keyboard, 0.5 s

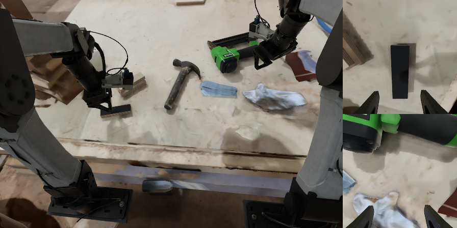R 301 470 533, -5 98 21, 85 -7 52, 72. L -229 499 400, 17 99 2, 19 -1 -98, 58. Camera 560, -4 82 57, 100 5 0

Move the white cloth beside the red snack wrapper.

R> d4 f9 s19 k3 e19 j2 L> s1
